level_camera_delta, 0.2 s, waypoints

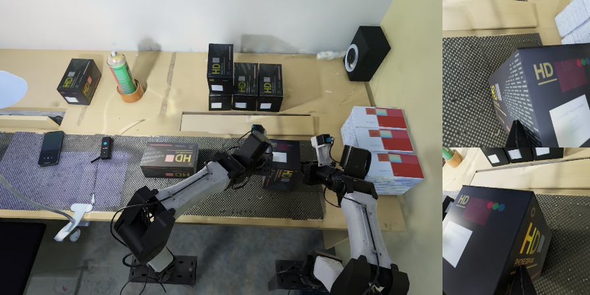R 246 785 379, -46 64 62, 89 38 26, 0. L 134 788 393, 51 74 44, 86 -40 -32, 0. Camera 950, -1 87 49, 100 1 0

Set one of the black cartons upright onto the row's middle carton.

R477491497502467511500 L525470495504479486500
